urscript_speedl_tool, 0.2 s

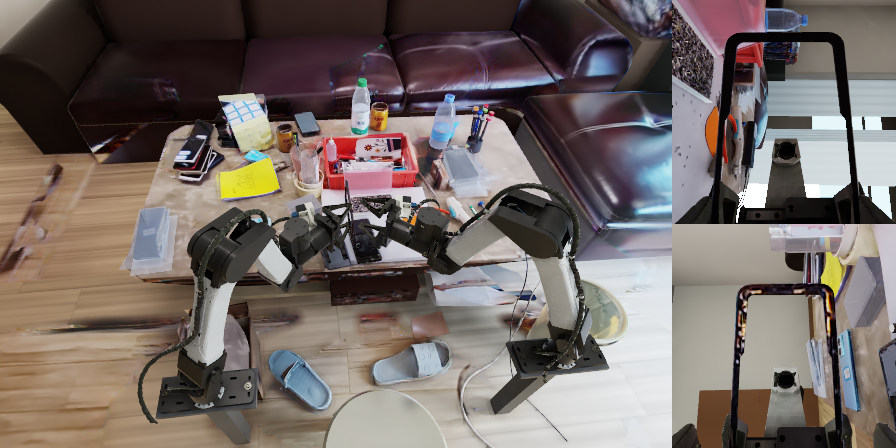R 76 764 680, -83 1 55, 0 100 -1, 92. L 31 765 673, 70 1 71, 0 -100 2, 74. Camera 901, 0 76 65, 100 0 0

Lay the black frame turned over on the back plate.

speedl(in_tool([0.002, -0.009, 0.000, 0.03, 0.01, 0.00]), a=5) # right
rq_move(1) # right
speedl(in_tool([0.003, -0.007, 0.000, 0.03, 0.02, 0.00]), a=5) # left
rq_move(165) # left
